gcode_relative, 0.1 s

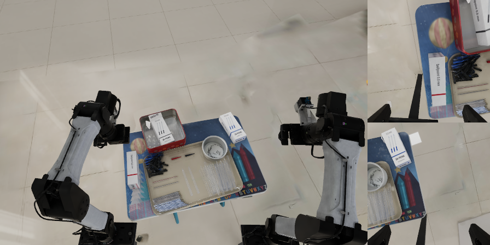R 272 -355 299, 43 1 -90, 1 -100 -1, 95. L 294 281 203, 15 -2 -99, 9 -100 3, 82. Camera -124 13 966, 56 1 -83, 2 -100 0

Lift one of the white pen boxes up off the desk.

T2 G91 G1 X1.0 Y-6.0 Z-10.9 A0.0 B1.6 C0.6 S81.2
